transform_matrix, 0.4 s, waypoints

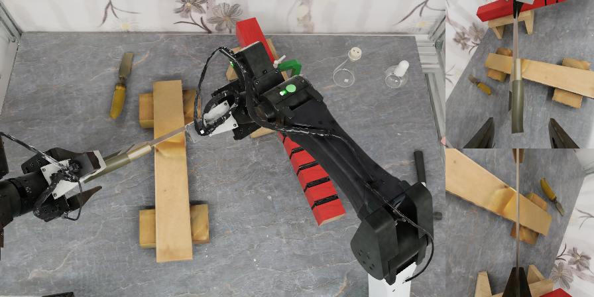R 403 24 194, 26 56 -79, 74 41 54, 2. L 249 244 265, 52 -51 -68, -84 -42 -34, 59. Camera -1 -1 958, 40 1 -92, 1 -100 -1
right matrix: -0.626 0.736 0.258 0.403 0.717 0.413 0.561 0.024 0.306 0.536 -0.787 0.194; gripper: 0.002
left matrix: 0.114 -0.845 0.523 0.249 -0.754 -0.417 -0.508 0.244 0.647 -0.336 -0.685 0.265; gripper: 0.059

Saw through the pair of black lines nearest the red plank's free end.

right matrix: -0.682 0.695 0.230 0.398 0.636 0.407 0.655 0.041 0.362 0.593 -0.719 0.214; gripper: 0.000
left matrix: 0.085 -0.829 0.552 0.261 -0.756 -0.415 -0.507 0.248 0.649 -0.374 -0.662 0.263; gripper: 0.058
